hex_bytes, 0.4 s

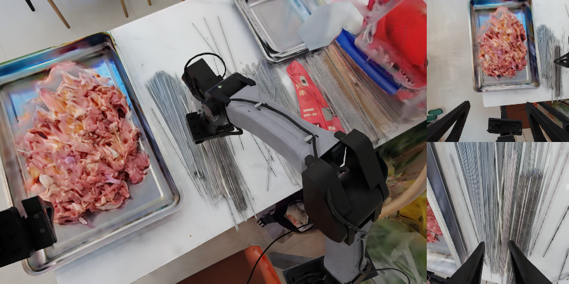R -26 693 261, -27 96 4, 91 24 35, 41. L -290 445 31, -16 89 43, 94 0 34, 92. Camera 751, 1 94 33, 100 -1 0

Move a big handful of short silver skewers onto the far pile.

7D083B84C7EC74D82A916800800800800800800000
